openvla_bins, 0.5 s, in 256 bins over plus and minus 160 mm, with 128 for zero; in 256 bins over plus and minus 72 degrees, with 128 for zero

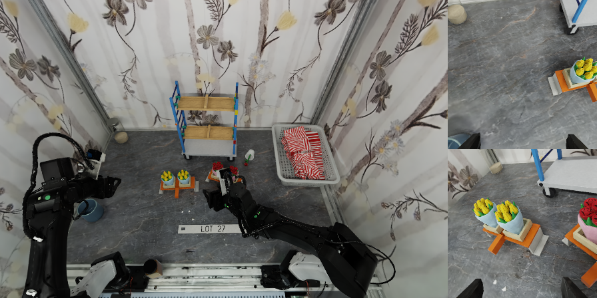R -44 156 811, -64 -27 72, 77 -19 61, 60. L -406 110 738, 13 -9 99, 99 12 -12, 70. Camera 891, 0 -63 -77

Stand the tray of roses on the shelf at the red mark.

139 150 164 120 186 154 160 128 128 128 128 128 128 189
